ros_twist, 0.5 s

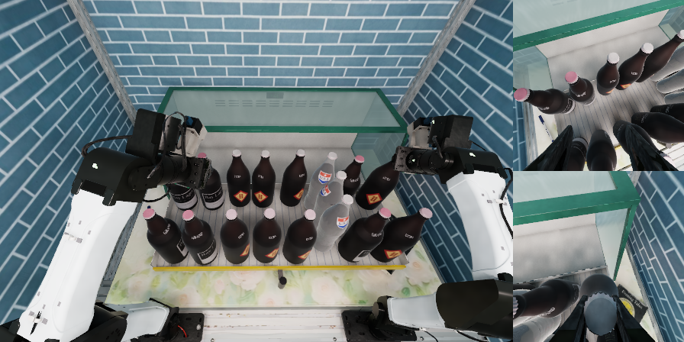R 386 -383 327, 70 -14 -70, -19 -98 1, 27. L 300 199 383, 66 -24 -72, -34 -94 0, 60. Camera -61 61 798, 65 -2 -76, -1 -100 1

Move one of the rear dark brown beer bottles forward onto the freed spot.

right_twist: {linear: {x: -0.085, y: 0.001, z: 0.000}, angular: {x: 0.01, y: 0.01, z: -0.04}}
right_gripper: {position: 0.000}
left_twist: {linear: {x: 0.000, y: 0.000, z: 0.000}, angular: {x: 0.00, y: 0.00, z: 0.00}}
left_gripper: {position: 0.060}
